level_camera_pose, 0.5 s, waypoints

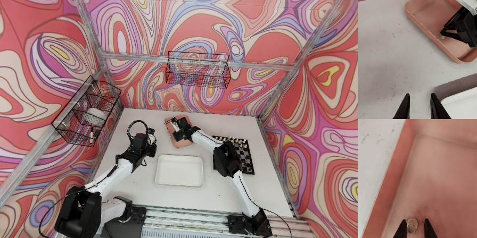R 4 847 586, -36 78 51, 82 1 58, 20. L -134 748 440, 24 66 71, 95 0 -32, 22. Camera 882, 2 76 65, 100 -3 0
R501712397464578551582501558020 L467687360524566571595500468022

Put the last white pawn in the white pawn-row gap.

R501713396464579550582501557019 L467687360524566571595500468023
